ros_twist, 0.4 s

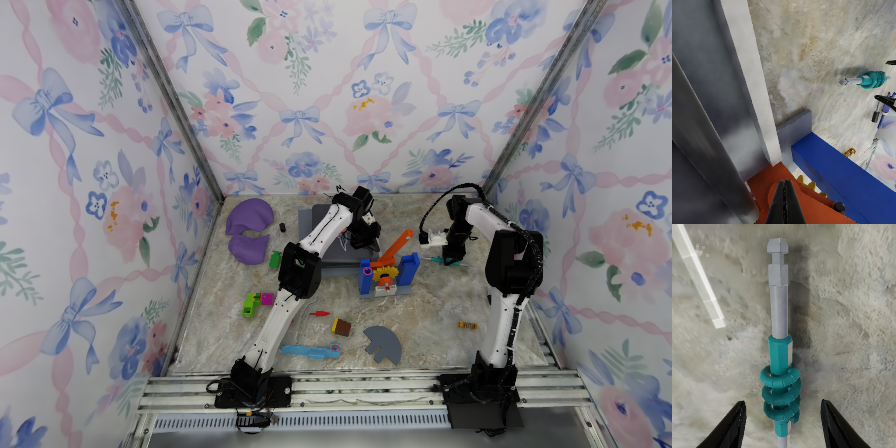R 406 -317 45, -7 2 -100, 97 -23 -8, 55. L 414 -63 92, -15 -58 -80, -5 -81 59, 0. Camera -116 85 900, 62 -1 -78, -1 -100 0

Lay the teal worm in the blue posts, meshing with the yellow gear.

right_twist: {linear: {x: -0.003, y: 0.000, z: -0.026}, angular: {x: 0.00, y: -0.02, z: -0.01}}
right_gripper: {position: 0.055}
left_twist: {linear: {x: 0.000, y: 0.000, z: 0.000}, angular: {x: 0.00, y: 0.00, z: 0.00}}
left_gripper: {position: 0.000}
